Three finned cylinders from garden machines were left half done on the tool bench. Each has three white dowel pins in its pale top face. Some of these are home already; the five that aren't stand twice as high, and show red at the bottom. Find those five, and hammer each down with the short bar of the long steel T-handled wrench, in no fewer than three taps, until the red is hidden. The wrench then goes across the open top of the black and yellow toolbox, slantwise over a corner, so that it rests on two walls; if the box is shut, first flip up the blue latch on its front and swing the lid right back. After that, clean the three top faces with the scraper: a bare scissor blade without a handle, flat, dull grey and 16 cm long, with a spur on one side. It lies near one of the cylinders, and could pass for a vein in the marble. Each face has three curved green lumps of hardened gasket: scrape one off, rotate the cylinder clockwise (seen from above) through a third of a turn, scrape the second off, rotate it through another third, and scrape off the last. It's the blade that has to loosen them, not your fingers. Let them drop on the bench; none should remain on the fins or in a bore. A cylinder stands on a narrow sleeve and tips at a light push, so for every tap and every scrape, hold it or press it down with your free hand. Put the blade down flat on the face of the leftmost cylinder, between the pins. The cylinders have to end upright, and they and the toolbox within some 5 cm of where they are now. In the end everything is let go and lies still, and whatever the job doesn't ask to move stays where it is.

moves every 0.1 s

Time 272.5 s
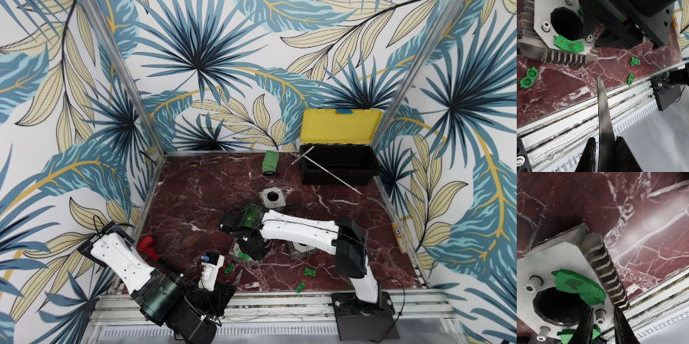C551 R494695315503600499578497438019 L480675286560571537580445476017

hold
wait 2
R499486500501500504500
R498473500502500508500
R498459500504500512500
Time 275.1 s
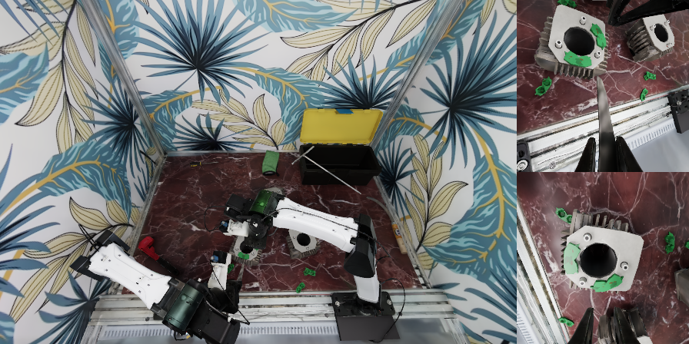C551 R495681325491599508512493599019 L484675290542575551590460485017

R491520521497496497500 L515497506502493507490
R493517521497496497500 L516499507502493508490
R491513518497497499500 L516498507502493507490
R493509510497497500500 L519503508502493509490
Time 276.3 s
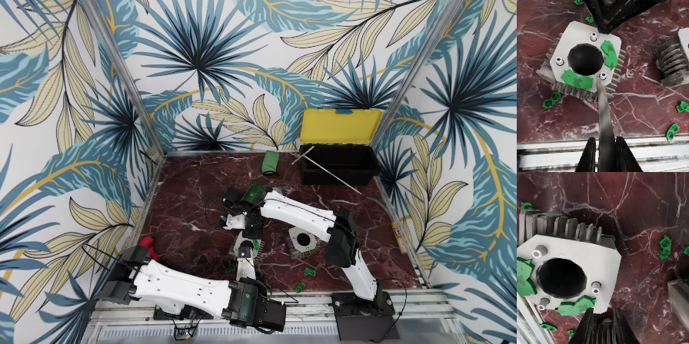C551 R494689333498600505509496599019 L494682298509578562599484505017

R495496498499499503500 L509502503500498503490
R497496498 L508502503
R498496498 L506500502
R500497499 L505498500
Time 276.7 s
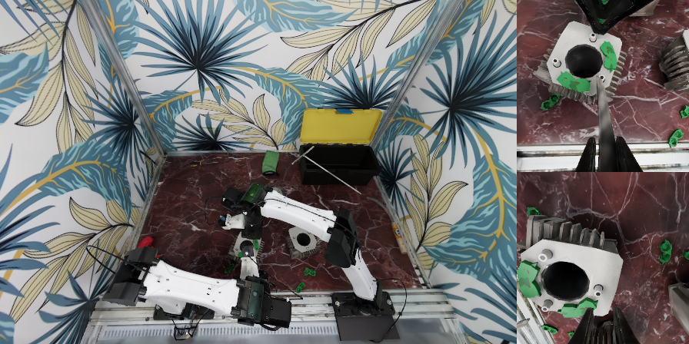C551 R493689333496600504509497600019 L495684300506578562599486507017

R500498499 L504497499
R501498500 L504497499
R501498500 L504497499
R501498500 L503497499
R501498500 L503498499
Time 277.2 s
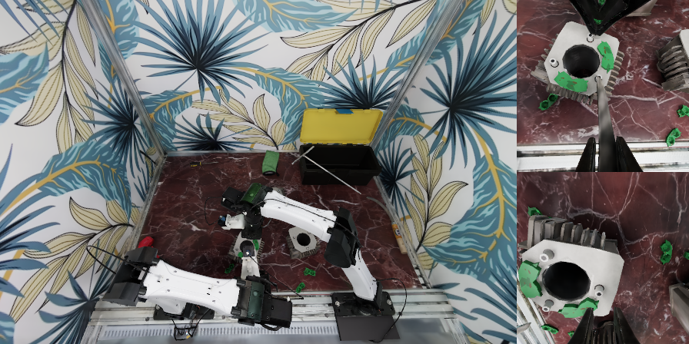C551 R493689333496600503509497600019 L496683299507578562599486507017

R501498500
R501498500
R501498500
R501498500
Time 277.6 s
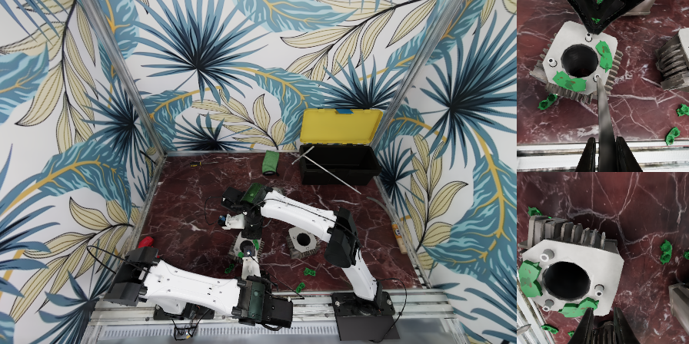C551 R493689333496600504509497600019 L496683299507578562599486506017

hold
hold
hold
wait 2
R497502499 L498508500500499505490
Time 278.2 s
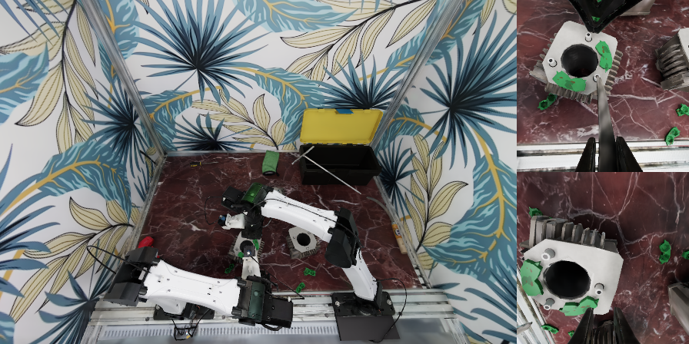C551 R493688333495600504509497600019 L496683299507578562599486506017

R493504497500499500500 L496516501501499510490
R493507497500499499500 L497521501502499512490
R495511498 L497521501502499512490
R497512500 L497513501501499508490
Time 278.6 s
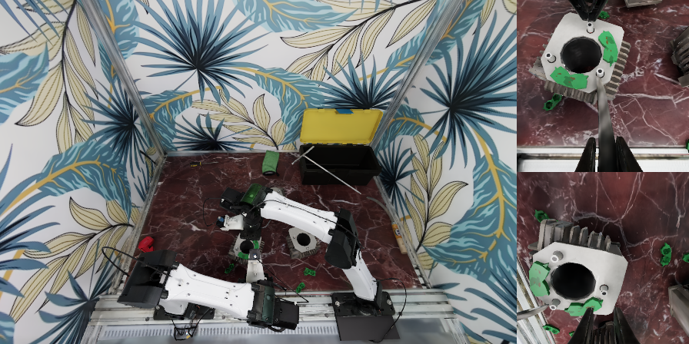C551 R492687332494600504507496600019 L496690299497578563600499506017

R498517502499500496500 L497506501500499504490
R498521502498500495500 L497500501
R498523502498500495500 L497500500
R499526502498500494500 L497500500
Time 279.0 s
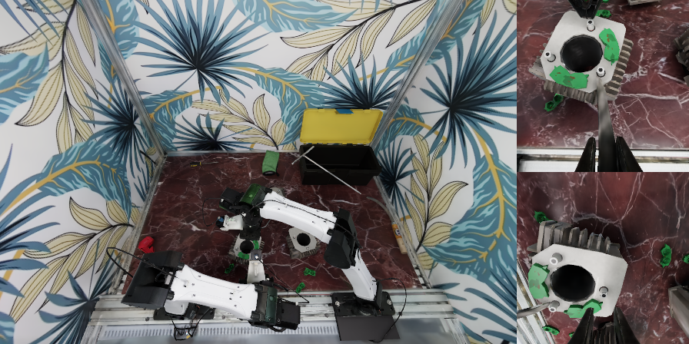C551 R492688332495600504507496600019 L496690299496577563600500506017

R500527501497500494500 L497500500
R500528501497500494500 L497500500
R500528501497500494500 L498500500
R500525502498500494500 L498500500
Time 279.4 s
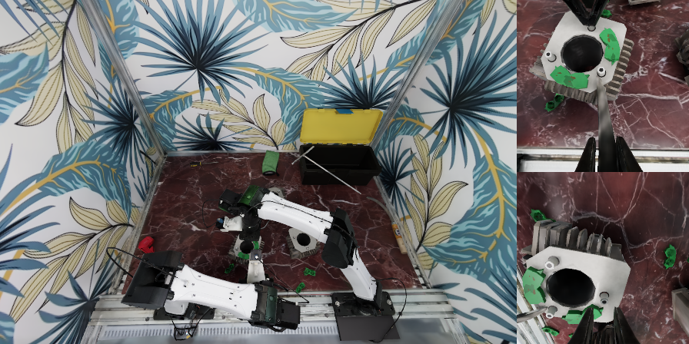C551 R492690332497600503507497600019 L496690299495577563600501506017

R500523502498500495500
R500521502498500495500
R500519502498500496500
R500519502498500496500
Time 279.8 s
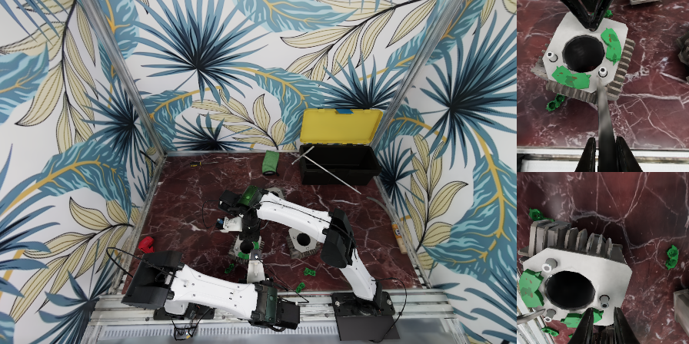C551 R492691332498600502507498600019 L496690299495577563600501507017

R500518502499500496500
R500516502499501496500
R499509502
R500503502
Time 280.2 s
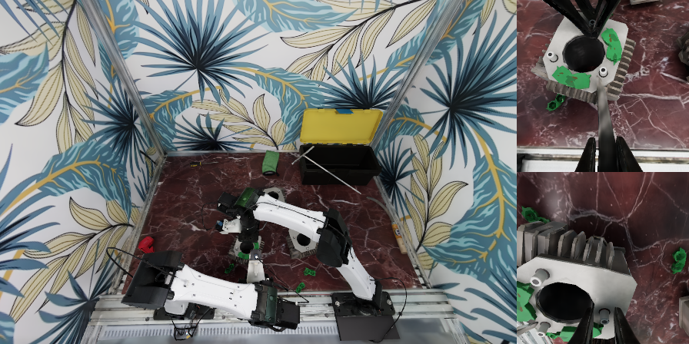C551 R491695332500600501507499600019 L496690299495577563600501507017

R501503501
R501503501
R501503501
R501503500
R501503500
R501503500
R501503500
R501503500
R501503500
R501503500
R501502500
R501503500
R501502500
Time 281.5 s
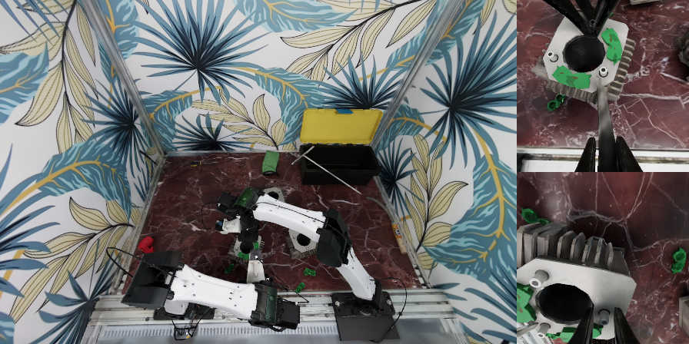C551 R491695332500600501508499600019 L496690299495578563600501507017

R501502500500500500480 L500498500500501499490
R501502500500499500480 L500497500500501498490
R501503500499499499493 L492497502500500498490
R501503499499499499493 L483499505
